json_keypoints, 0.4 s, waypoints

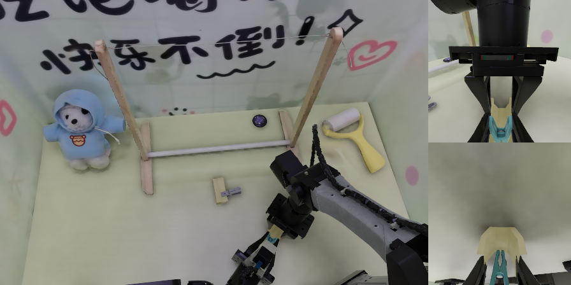R 171 -179 34, -22 24 -95, -65 -76 -4, 35. L 144 -154 59, 75 -65 -12, -66 -75 -3, 26. Camera 32 -18 852, 43 -2 -90, -7 -100 -1
{"right": {"points": [196.8, -207.7, 147.5, 188.2, -158.0, 35.3, 152.9, -199.5, 32.9]}, "left": {"points": [53.9, -76.0, 74.0, 129.0, -171.2, 58.8, 158.9, -136.9, 60.1]}}

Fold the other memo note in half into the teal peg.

{"right": {"points": [197.2, -207.5, 146.4, 187.8, -158.8, 33.9, 152.9, -199.7, 32.0]}, "left": {"points": [44.4, -68.3, 120.9, 120.4, -163.0, 108.6, 149.2, -129.6, 109.2]}}
